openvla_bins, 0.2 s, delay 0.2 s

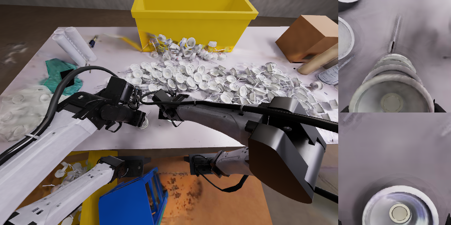R 12 16 561, -1 11 99, 100 9 0, 91. L -158 23 460, 8 14 99, 95 29 -12, 68. Camera 557, 1 -41 -91

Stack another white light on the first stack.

128 128 128 129 127 128 233 128 128 128 128 128 128 179
